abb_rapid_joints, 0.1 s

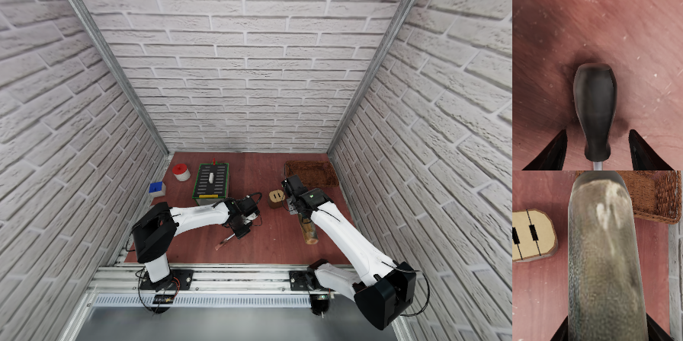R joints 26 70 63 -62 27 12, 270 -262 177, 46 -28 -84, 6 -94 35, 61. L joints -55 108 71 -47 0 -1, 205 14 21, 4 -7 -100, -81 -59 1, 61. Camera -52 -55 810, 62 -1 -78, 0 -100 1
T_ROB_R: MoveAbsJ [26.0,70.5,62.5,-62.0,27.3,12.3], vmax, fine, tool0;
T_ROB_R: g_MoveTo 61.0;
T_ROB_L: MoveAbsJ [-54.5,108.3,71.0,-47.3,-0.4,-0.6], vmax, fine, tool0;
T_ROB_L: g_MoveTo 61.1;

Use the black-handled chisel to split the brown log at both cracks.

T_ROB_R: MoveAbsJ [26.1,69.6,65.6,-61.3,31.8,13.1], vmax, fine, tool0;
T_ROB_R: g_MoveTo 20.2;
T_ROB_L: MoveAbsJ [-54.6,108.5,70.6,-46.7,-0.8,-1.0], vmax, fine, tool0;
T_ROB_L: g_MoveTo 61.8;
